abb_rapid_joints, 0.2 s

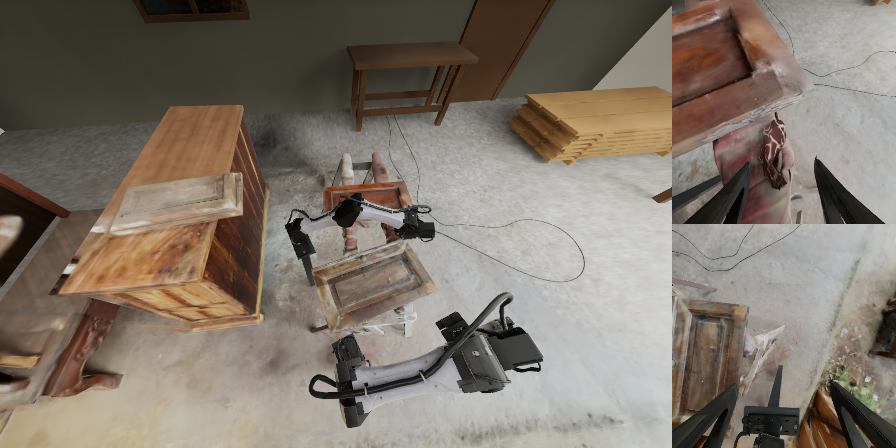R joints -13 78 99 -84 -7 -12, 279 -352 1043, 47 2 -88, 2 -100 -1, 92. L joints -33 146 131 -62 -41 -71, 510 111 808, 51 47 -72, 68 -73 1, 62. Camera -45 -250 1667, 23 51 -83, 91 -42 0
T_ROB_R: MoveAbsJ [-13.1,77.9,98.8,-84.0,-6.9,-12.2], vmax, fine, tool0;
T_ROB_R: g_MoveTo 91.8;
T_ROB_L: MoveAbsJ [-33.0,145.6,131.1,-62.4,-41.5,-71.2], vmax, fine, tool0;
T_ROB_L: g_MoveTo 62.3;

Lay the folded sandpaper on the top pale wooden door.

T_ROB_L: MoveAbsJ [-31.6,145.2,128.2,-61.4,-41.2,-70.7], vmax, fine, tool0;
T_ROB_L: g_MoveTo 57.4;
